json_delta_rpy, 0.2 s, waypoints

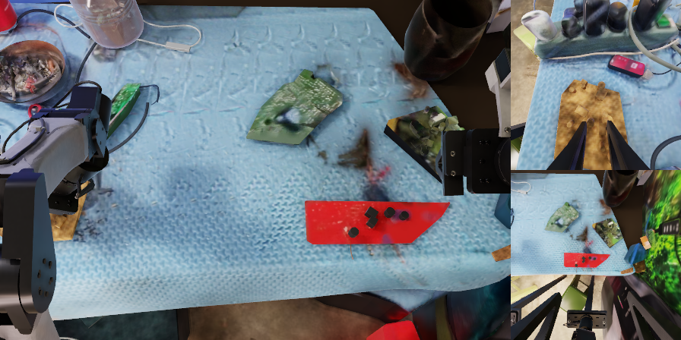R 276 -270 302, 44 1 -90, 3 -100 0, 92. L 337 343 42, -2 64 -77, 100 8 3, 30. Camera -2 6 847, 44 -2 -90, 0 -100 2

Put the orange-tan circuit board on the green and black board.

{"left": {"position": {"x": -4.5, "y": -0.8, "z": -12.5}, "rotation": {"roll": 0.1, "pitch": 1.9, "yaw": 0.4}}}
